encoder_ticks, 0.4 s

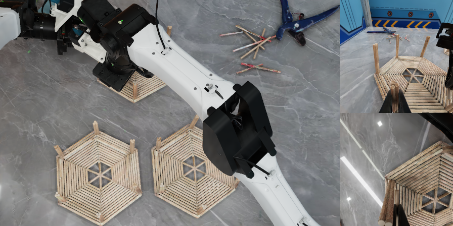R joints 42 148 139 -69 -3 -14, 399 66 42, 12 16 -98, 83 -55 1, 4. L joints -4 150 111 -32 80 68, 501 103 54, -1 -98 -17, -100 1 3, 9. Camera 0 2 875, 35 -6 -94, -2 -100 5
2528,3733,3632,1266,2019,1884,4,1998,3750,3315,1688,2953,2824,9

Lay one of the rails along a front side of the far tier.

2529,3757,3630,1266,2020,1884,1,2000,3752,3319,1680,2946,2829,6
